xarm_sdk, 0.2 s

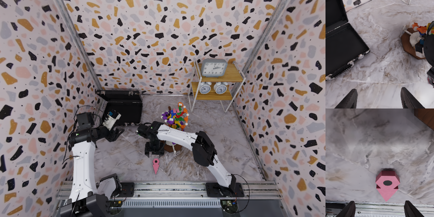R 170 96 65, -24 5 -97, -2 -100 -5, 60. L 257 288 239, 61 -46 -64, -60 -80 0, 58. Camera -129 62 879, 64 -2 -77, 0 -100 2
right.set_servo_cartesian([169.6, 95.6, 65.4, -177.1, 13.9, -0.3])
right.set_gripper_position(544)
left.set_servo_cartesian([256.6, 287.5, 239.2, -179.6, -50.0, -37.2])
left.set_gripper_position(525)

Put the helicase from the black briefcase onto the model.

right.set_servo_cartesian([164.5, 81.6, 57.8, -180.8, 14.9, -0.7])
right.set_gripper_position(552)
left.set_servo_cartesian([256.8, 287.6, 239.1, -179.5, -50.1, -37.4])
left.set_gripper_position(526)
